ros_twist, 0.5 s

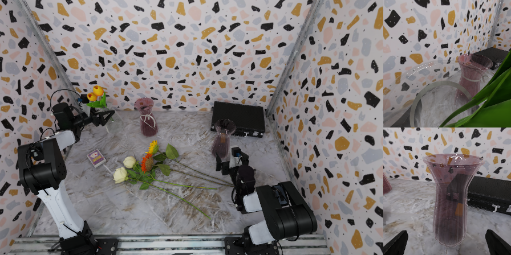R 350 -243 145, 98 18 -12, 18 -98 2, 98. L 551 317 223, 70 -71 -7, -71 -71 3, 62. Camera -132 -60 888, 65 -2 -76, -1 -100 2

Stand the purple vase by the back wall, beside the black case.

right_twist: {linear: {x: 0.000, y: 0.000, z: 0.000}, angular: {x: 0.00, y: 0.00, z: 0.00}}
right_gripper: {position: 0.098}
left_twist: {linear: {x: 0.074, y: 0.064, z: -0.038}, angular: {x: 0.06, y: -0.04, z: 0.07}}
left_gripper: {position: 0.023}
